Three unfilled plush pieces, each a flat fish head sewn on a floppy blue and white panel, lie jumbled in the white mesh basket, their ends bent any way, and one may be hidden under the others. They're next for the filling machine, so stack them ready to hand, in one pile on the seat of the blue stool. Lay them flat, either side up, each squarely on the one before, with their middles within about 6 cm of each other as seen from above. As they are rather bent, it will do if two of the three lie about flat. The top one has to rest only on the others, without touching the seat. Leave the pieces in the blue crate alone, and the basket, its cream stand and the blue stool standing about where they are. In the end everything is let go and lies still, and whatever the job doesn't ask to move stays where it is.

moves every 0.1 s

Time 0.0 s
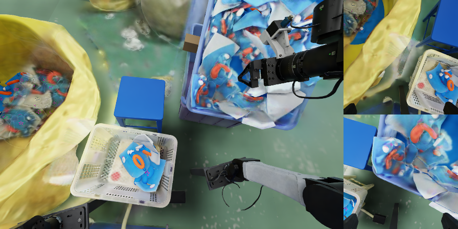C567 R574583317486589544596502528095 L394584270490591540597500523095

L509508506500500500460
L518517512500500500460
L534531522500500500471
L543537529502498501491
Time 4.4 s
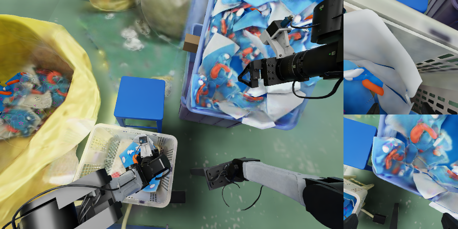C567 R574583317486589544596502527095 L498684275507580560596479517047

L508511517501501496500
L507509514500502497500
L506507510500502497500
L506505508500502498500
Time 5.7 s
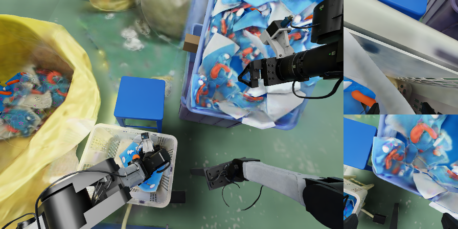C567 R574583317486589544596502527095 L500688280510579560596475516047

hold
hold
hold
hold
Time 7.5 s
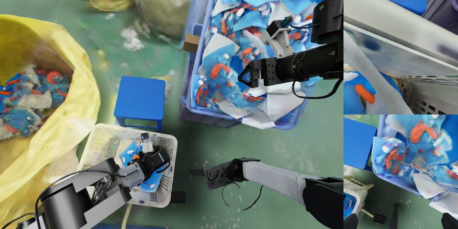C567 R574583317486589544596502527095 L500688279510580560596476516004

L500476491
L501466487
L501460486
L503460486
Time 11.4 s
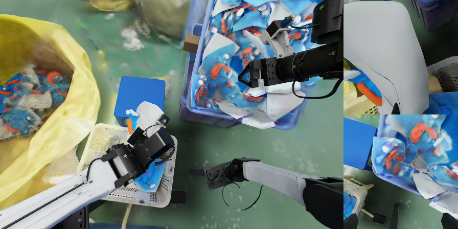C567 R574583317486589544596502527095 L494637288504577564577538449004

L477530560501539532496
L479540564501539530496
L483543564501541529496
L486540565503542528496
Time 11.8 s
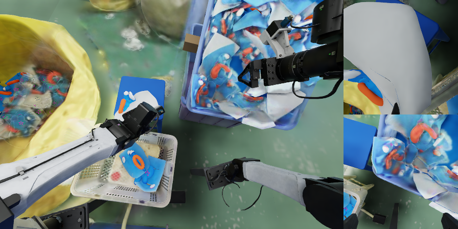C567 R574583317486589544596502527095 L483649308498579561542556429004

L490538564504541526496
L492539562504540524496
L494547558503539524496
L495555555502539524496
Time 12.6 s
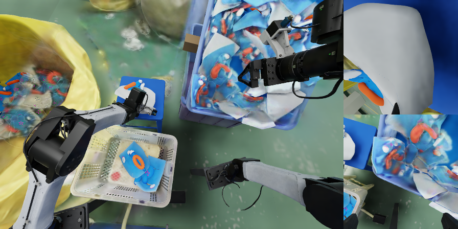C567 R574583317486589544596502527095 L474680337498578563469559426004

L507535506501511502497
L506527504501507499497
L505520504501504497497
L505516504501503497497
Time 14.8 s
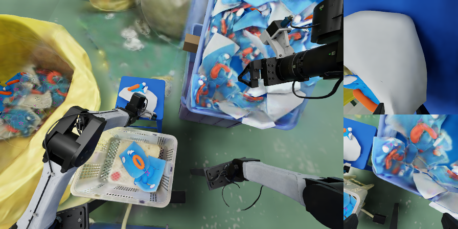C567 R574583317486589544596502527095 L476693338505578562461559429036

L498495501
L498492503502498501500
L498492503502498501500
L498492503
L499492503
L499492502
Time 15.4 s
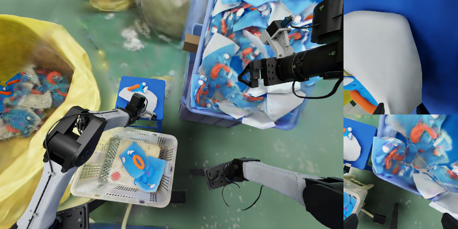C567 R574583317486589544596502527095 L476694337504578562461558429036

L500493502
L501493502
L502493502
L501493502
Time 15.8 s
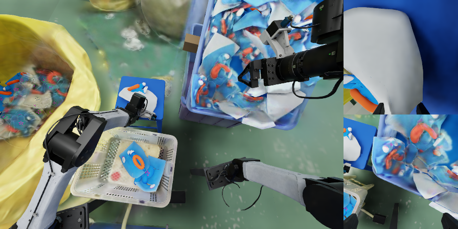C567 R574583317486589544596502527095 L475694338503578562461558429036

L501494502
L501496501
hold
L500502498
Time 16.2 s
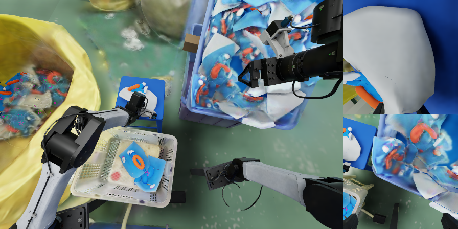C567 R574583317486589544596502527095 L476692338504577563462560429036

L499503498
L499503498
L500502499
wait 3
L500495495500500500540
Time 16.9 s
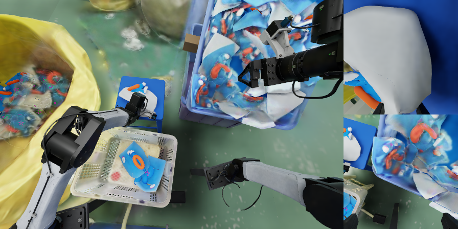C567 R574583317486589544596502527095 L475692338504578563462559429046

L499490491500500500540
L499477484500497499525
L500463483501494497506
L503451482499482492500
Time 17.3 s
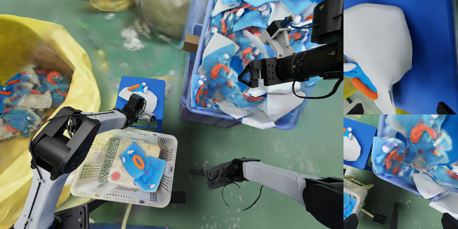C567 R574583317486589544596502527095 L474688333502579561463557427080

L503446482497472487500
L501448479495463484500
L495454473492459483500
L493463465490457483500
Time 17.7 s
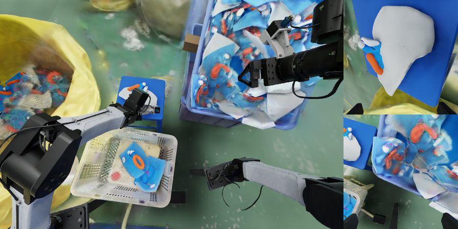C567 R574583317486589544596502527095 L476668327496581559499559419081

L493469461489456483500
L495475455492455484500
L497480450494453485500
L498491440496452487500
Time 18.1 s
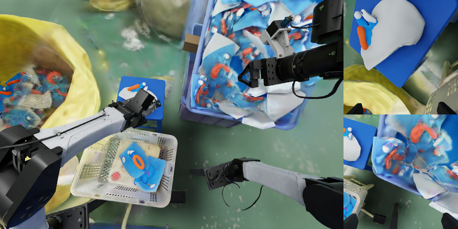C567 R574583317486589544596502527095 L478658314488586550542550425081

L497503431496451488500
L494515427495451490500
L494520429496450490500
L494522438500449492500
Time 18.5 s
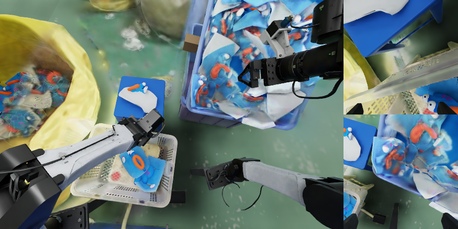C567 R574583317486589544596502527095 L480662292478590537576540448081

L494522446502448493500
L494523455505448495500
L492528461506448497500
L488537462505449500500
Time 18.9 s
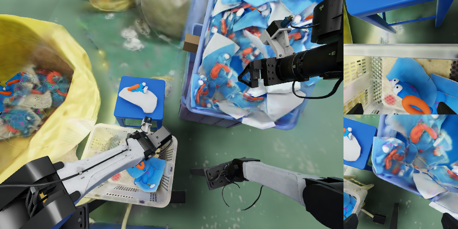C567 R574583317486589544596502527095 L483667279473591530595531492081

L487541464504449502500
L489539467505450502500
L493537469505450501500
L493533471504455501500
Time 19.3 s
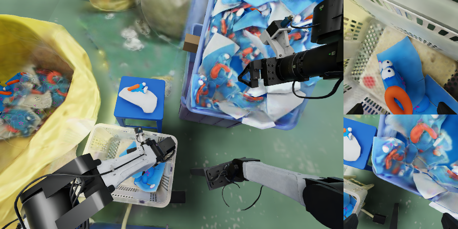C567 R574583317486589544596502527095 L482678270464591519589527537081

L492530472503460501500
L490524476501468503500
L490520479500475504500
L490514485499484505500
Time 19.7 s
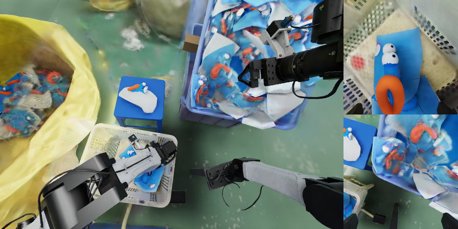C567 R574583317486589544596502527095 L483683265463592512574521564081

L489510487497491506500
L488508489496496507500
L487508490496499507500
L487508491496500508500
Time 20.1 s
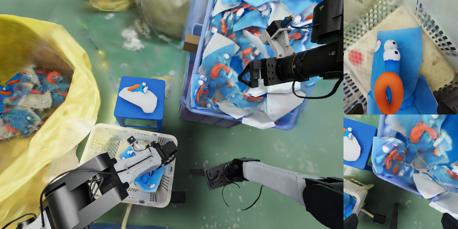C567 R574583317486589544596502527095 L484684265463592511570520569081

L486508490495501508500
L488507492496501507500
L491503494497501505500
L496500498
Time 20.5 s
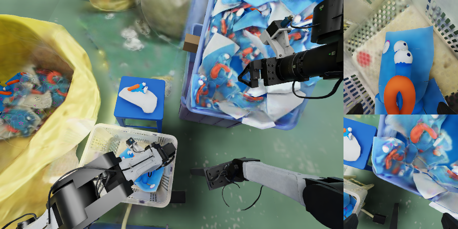C567 R574583317486589544596502527095 L481686262458590507569527568081

L498499500
hold
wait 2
L497506501
L495512501500501499500
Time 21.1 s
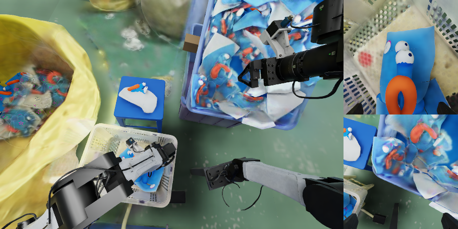C567 R574583317486589544596502527095 L480686262457590507569527567081

L492520502
L489527502
L489528504
L490526506
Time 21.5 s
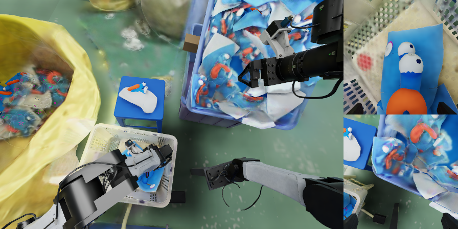C567 R574583317486589544596502527095 L477693261456590506569529566081

L493521508501500497500
L495518508502501497500
L496514507502501498500
L496511505
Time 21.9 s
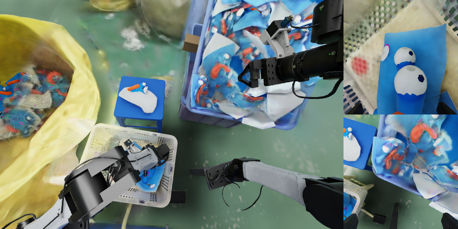C567 R574583317486589544596502527095 L476698262458590506570528566081

L497507505
L497504504
L496503504
L496503504
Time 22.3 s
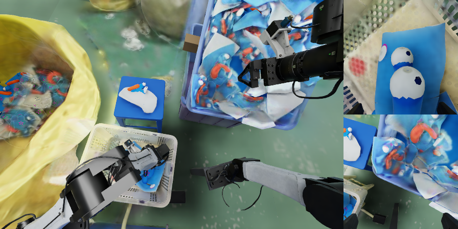C567 R574583317486589544596502527095 L476699262458591507570527566081

L496503503
L497502503
L498501502
hold
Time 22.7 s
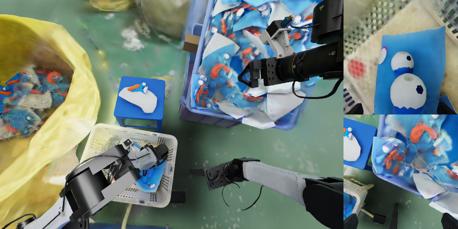C567 R574583317486589544596502527095 L475699263458591508570527566081

hold
hold
hold
L499500500499500500460
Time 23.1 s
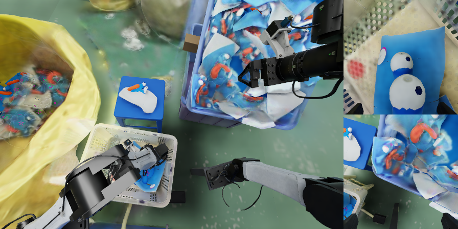C567 R574583317486589544596502527095 L475699263459591508570526566072

L500500500499500500460
L500500499499500500460
L500500499500500500460
L500500499500500500460
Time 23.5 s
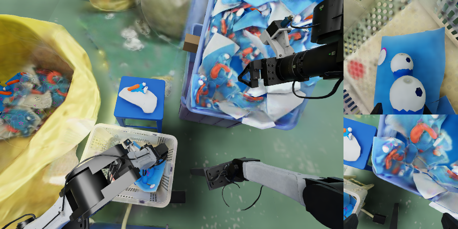C567 R574583317486589544596502527095 L475699263459591508570527566040

L500500499500500500460
L500500499500500500460
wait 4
L500494498
L500489497
L500477495
L499466493
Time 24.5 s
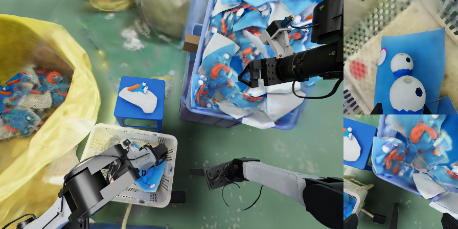C567 R574583317486589544596502527095 L473698262458590507570528566040

L501458493
L507455496
L508463498501499497490
L505471498
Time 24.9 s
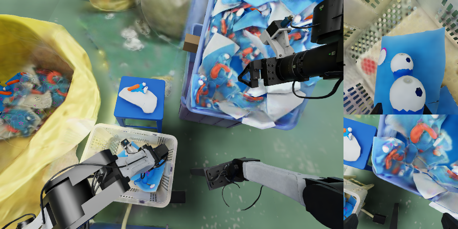C567 R574583317486589544596502527095 L474689261458590508571527565040

L503481497
L503486498
L504487499
L506488500501498498490
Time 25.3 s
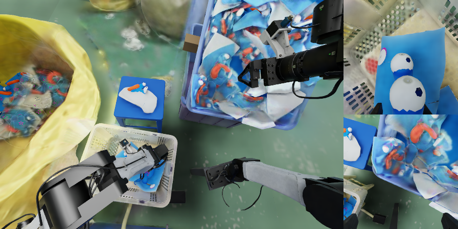C567 R574583317486589544596502527095 L473687260457590507570529565040

L506488500501498497490
L507488501501498497490
L507489501501499497490
L505493500
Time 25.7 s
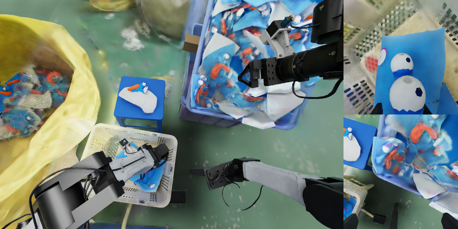C567 R574583317486589544596502527095 L474685261458591507570527566040

L503497500
hold
hold
hold
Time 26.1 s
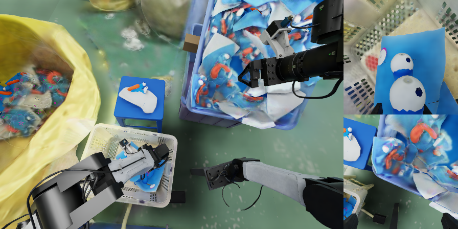C567 R574583317486589544596502527095 L474684260459591507570527566040

hold
L501500501
L501501501
hold
L501500501
L501500501
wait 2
L497487499
L493474497
L483448493
L473430488
L460424492498501503490
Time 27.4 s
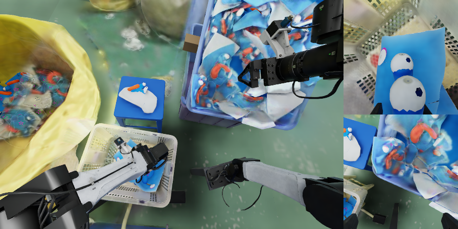C567 R574583317486589544596502527095 L473667260463592510571521567040

L449426499497502505490
L437435508499510509490
L431440514502520512490
L429445521504526513490
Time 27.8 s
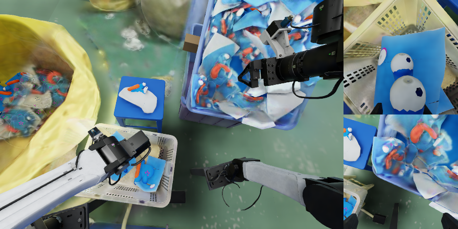C567 R574583317486589544596502527095 L460647263465593514573518566040

L431447529505529513490
L432450535506530513490
L434453537506532514490
L436456540506533514490
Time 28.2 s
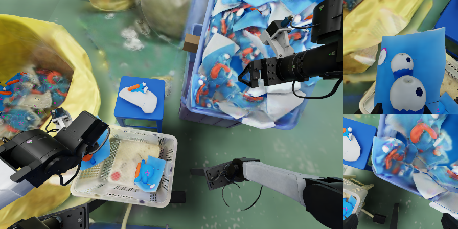C567 R574583317486589544596502527095 L436627273465588531586518548040

L438457544507533513490
L438461548506530513490
L442463552506528511490
L452468553506526509490
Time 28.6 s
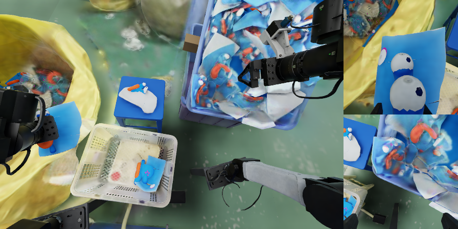C567 R574583317486589544596502527095 L412615283463584540591525532040

L460470553508525507490
L473479546507522506490
L481485539506518505490
L492488531506514503490
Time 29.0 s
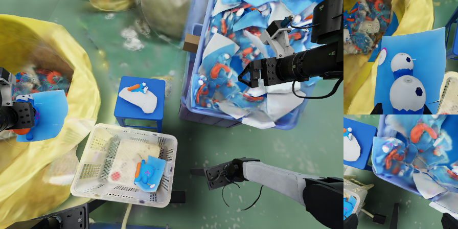C567 R574583317486589544596502527095 L402611291467582546594528518040

L497489525507509502490
L500491521507506502490
L500491519507504501490
L500492519507503501490
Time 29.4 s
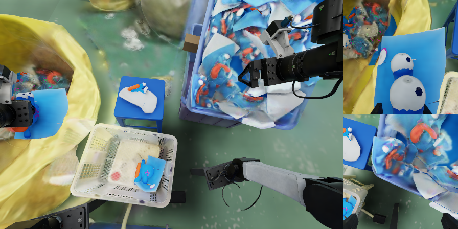C567 R574583317486589544596502527095 L402610292469582548595528513040

L499492518507503501490
L499492516506502501490
L498493513505501501490
L499494509504500500490
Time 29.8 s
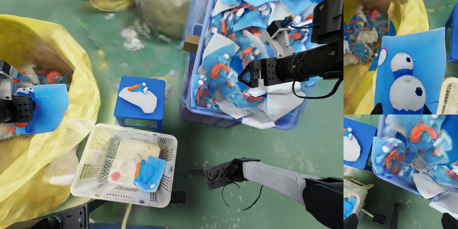C567 R574583317486589544596502527095 L402609296469580552595529512040

L499497504
hold
hold
hold
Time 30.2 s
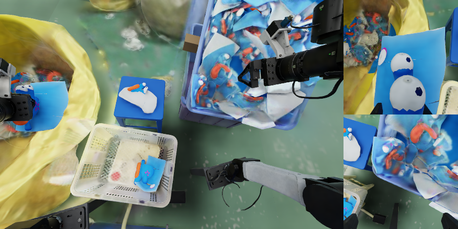C567 R574583317486589544596502527095 L402608297469579553595528513040

L500501499
L500501499
hold
hold
L500501499
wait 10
R489507493497499498460
R479514486494498497460
R460528472489497494460
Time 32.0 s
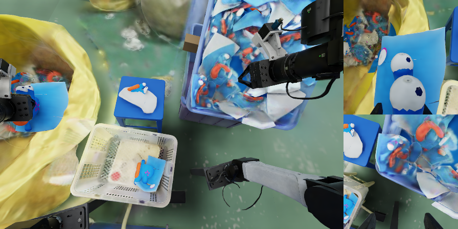C567 R569586315485590541595501532051 L402608297469579553595528513040

R451536461486498491460
R447542454484500489460
R452545454484503488474
R458551457485506488491
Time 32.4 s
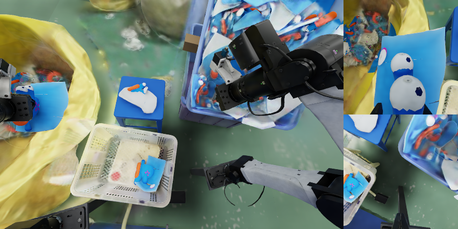C567 R548599300490597524590498543000 L402608297469579553595528513040

R460557459486506488500
R462561461490507491500
R461561464494507494500
R461563466496507496500
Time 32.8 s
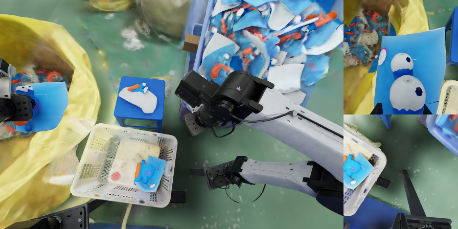C567 R535619284502599510589494545000 L402608297469579553595528513040

R459564468497506498500
R458567468497506499500
R457567467497505500500
R456568465496505500500
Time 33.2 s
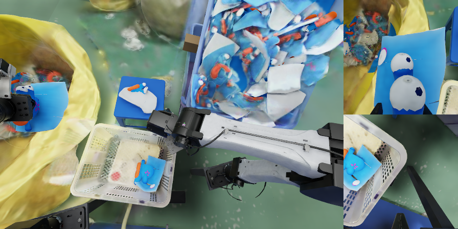C567 R523641273507600506588491546000 L402608297469579553595528513040

R456569464495504500500
R458571463494504500500
R461572462493504500500
R465573462492503500500
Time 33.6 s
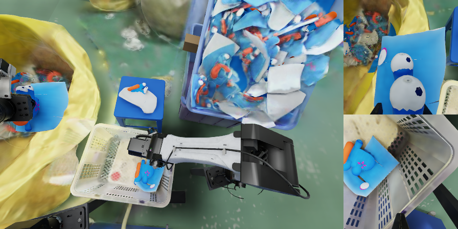C567 R511664261511599500588490547000 L402608297469579553595528513040

R466572461491502499500
R466572462490501500500
R468573461489500500500
R476566465489500499500
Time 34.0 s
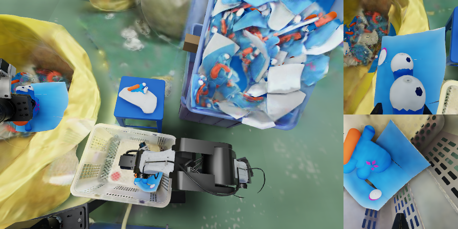C567 R502689249514599491587492549000 L402608297469579553595528513040

R482558469490500498500
R488542476492500498500
R491531480493500498500
R498517487495501498500
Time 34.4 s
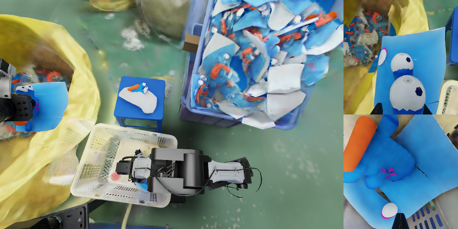C567 R497702242513598484586497550000 L402608297469579553595528513040

R503509491497501497500
R508505495498501496500
R509504496499501496500
R509504496499500496500
R509504496499500496500
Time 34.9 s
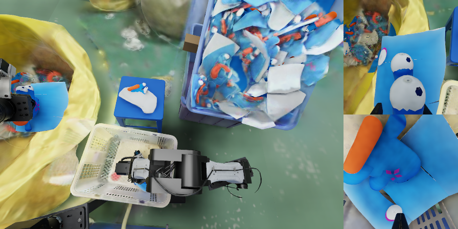C567 R496703242512598483587498550000 L402608297469579553595528513040

R510504497499500496500
R509503497500500496500
R506501499500500497500
R504500499
